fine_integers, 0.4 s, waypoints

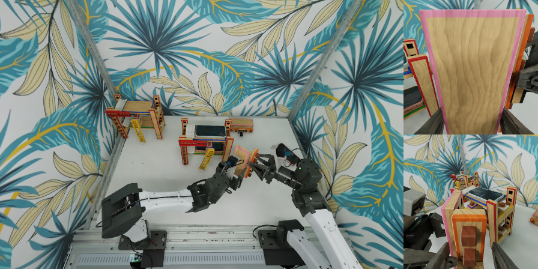R 239 -163 287, 61 78 -11, 76 -62 -17, 52. L 238 -100 241, 74 -65 -16, -64 -76 10, 63. Camera -114 65 896, 62 -2 -78, -1 -100 2
23935,-16286,28693,-18088,-6962,-14844,5249,23758,-9975,24059,19714,-6331,16113,6332

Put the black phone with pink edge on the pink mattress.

24004,-22758,28878,-20291,-6387,-14636,5260,23223,-6916,19202,22290,-11404,14441,2238
